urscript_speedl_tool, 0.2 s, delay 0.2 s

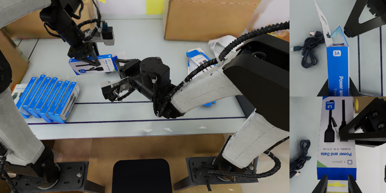R -81 403 392, -67 15 72, -12 -99 9, 31. L -160 400 411, 42 91 -2, 4 -4 -100, 22. Camera 554, 2 83 55, 100 -2 0

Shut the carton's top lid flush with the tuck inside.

speedl(in_tool([-0.012, 0.002, 0.007, 0.00, 0.40, 0.02]), a=5) # right
rq_move(175) # right
speedl(in_tool([0.000, 0.000, 0.000, 0.00, 0.00, 0.00]), a=5) # left
rq_move(203) # left
